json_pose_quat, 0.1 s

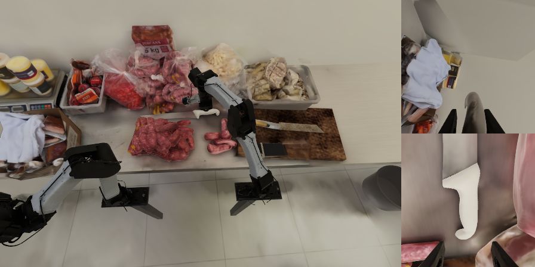R 444 -88 96, 20 -7 -98, 98 3 20, 53. L -27 648 315, 65 76 2, -14 9 99, 30. Camera -190 -36 915, 49 -2 -87, -4 -100 -1
{"right": {"position": [0.444, -0.088, 0.096], "rotation": [0.098, 0.697, 0.709, 0.044], "gripper": 0.053}, "left": {"position": [-0.027, 0.648, 0.315], "rotation": [0.300, 0.186, 0.676, 0.647], "gripper": 0.030}}

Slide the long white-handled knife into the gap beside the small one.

{"right": {"position": [0.443, -0.090, 0.094], "rotation": [0.097, 0.698, 0.708, 0.038], "gripper": 0.054}, "left": {"position": [-0.096, 0.679, 0.282], "rotation": [0.293, 0.107, 0.708, 0.634], "gripper": 0.000}}
